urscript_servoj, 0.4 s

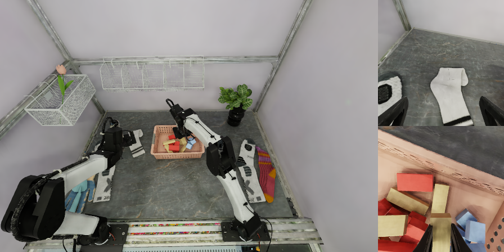R joints 32 141 134 -66 3 10, 467 -27 71, 25 10 -96, 36 -93 0, 24. L joints -10 86 45 9 -22 -14, 427 293 137, 83 23 -50, 27 -96 1, 94. Camera -50 -63 790, 64 -1 -77, -2 -100 0
servoj([0.5563, 2.4691, 2.3331, -1.1591, 0.0540, 0.1809]) # right
rq_move(189) # right
servoj([-0.1707, 1.5060, 0.7842, 0.1637, -0.3754, -0.2459]) # left
rq_move(0) # left

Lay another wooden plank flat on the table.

servoj([0.5345, 2.1562, 2.0611, -1.1642, 0.0684, 0.2434]) # right
rq_move(255) # right
servoj([-0.2612, 1.6822, 1.1181, -0.1975, -0.3725, -0.4061]) # left
